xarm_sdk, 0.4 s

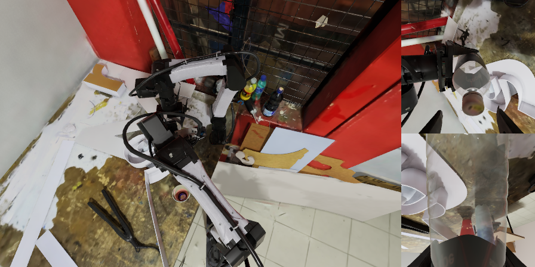R 206 -155 171, -9 41 -91, -98 -18 1, 67. L 191 -62 289, 12 -64 -76, -24 72 -65, 61. Camera 78 230 895, 1 -44 -90, -100 -3 0
right.set_servo_cartesian([205.8, -154.8, 171.0, 179.1, 24.8, -79.9])
right.set_gripper_position(616)
left.set_servo_cartesian([190.6, -62.0, 289.4, -139.3, -3.9, -164.6])
left.set_gripper_position(566)

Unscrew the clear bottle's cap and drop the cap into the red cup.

right.set_servo_cartesian([205.7, -154.8, 171.4, 179.2, 24.8, -79.9])
right.set_gripper_position(484)
left.set_servo_cartesian([196.3, -66.7, 277.3, -141.5, -5.5, -163.5])
left.set_gripper_position(558)
